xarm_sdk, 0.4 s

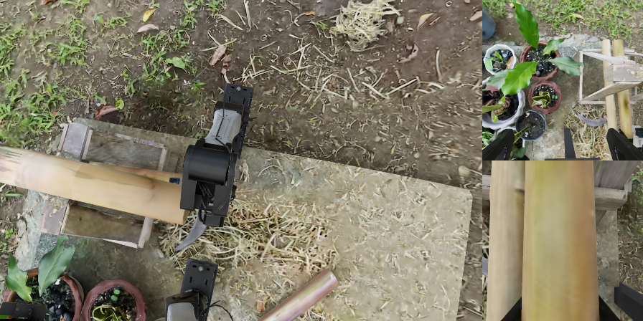R 80 -57 363, 49 -4 -87, 5 -100 7, 54. L 277 288 805, 47 -1 -88, -1 -100 0, 94. Camera -75 3 1472, 3 -15 -99, -98 -20 0
right.set_servo_cartesian([79.8, -57.4, 363.0, 175.1, -29.3, 5.4])
right.set_gripper_position(488)
left.set_servo_cartesian([277.3, 288.2, 804.8, 179.8, -28.0, -0.4])
left.set_gripper_position(849)

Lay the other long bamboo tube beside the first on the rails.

right.set_servo_cartesian([89.5, -48.7, 365.4, 178.9, -32.7, 3.9])
right.set_gripper_position(125)
left.set_servo_cartesian([277.2, 288.1, 804.9, 179.8, -28.1, -0.4])
left.set_gripper_position(850)
